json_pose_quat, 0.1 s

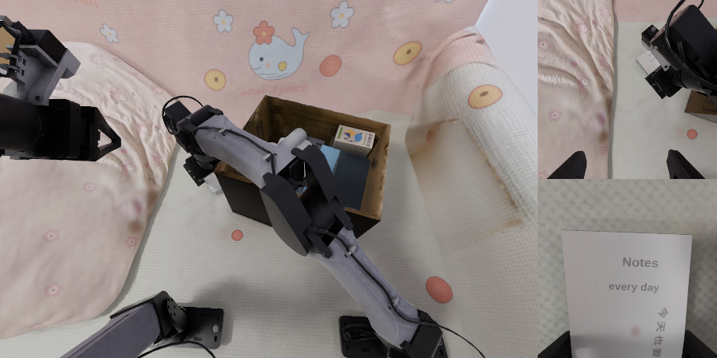R 380 203 27, 25 15 -96, 65 -76 5, 78. L 252 301 308, 51 0 -86, 0 -100 0, 62. Camera 50 19 565, 49 4 -87, 5 -100 -1
{"right": {"position": [0.380, 0.203, 0.027], "rotation": [0.026, -0.928, -0.344, -0.142], "gripper": 0.078}, "left": {"position": [0.252, 0.301, 0.308], "rotation": [0.002, 0.965, 0.001, 0.262], "gripper": 0.062}}

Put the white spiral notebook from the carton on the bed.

{"right": {"position": [0.379, 0.204, 0.029], "rotation": [0.027, -0.927, -0.346, -0.146], "gripper": 0.072}}
